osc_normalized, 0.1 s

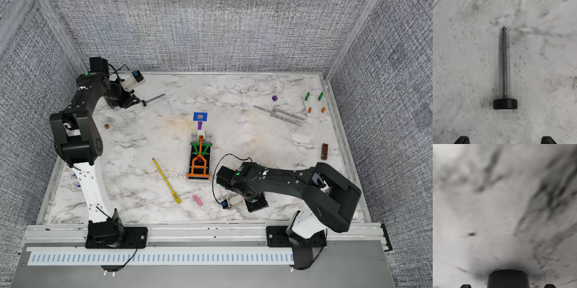R 126 -183 20, 8 -34 -94, 97 24 0, 50. L 538 299 94, 45 -40 -80, -81 -56 -18, 50. Camera -144 -15 923, 48 -2 -87, -1 -100 2

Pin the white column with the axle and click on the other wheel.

[0.003, 0.001, -0.002, 0.000, 0.000, 0.000, -0.10, 0.000, 0.000, 0.000, 0.000, 0.000, 0.000, -0.08]
